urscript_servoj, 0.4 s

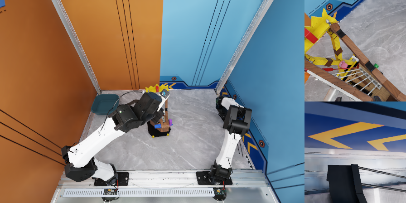R joints -17 130 99 -67 42 73, 348 -532 37, -31 -61 -73, -94 7 34, 17. L joints -57 82 104 -61 -21 1, 253 25 375, 69 -41 -59, -64 -73 -25, 32. Camera -129 51 876, 64 1 -76, 0 -100 -1
servoj([-0.3026, 2.2642, 1.7212, -1.1611, 0.7405, 1.2817]) # right
rq_move(209) # right
servoj([-0.9979, 1.4321, 1.8192, -1.0638, -0.3652, 0.0149]) # left
rq_move(169) # left

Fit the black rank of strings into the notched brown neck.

servoj([-0.3005, 2.2555, 1.7454, -1.2113, 0.7391, 1.2842]) # right
rq_move(255) # right
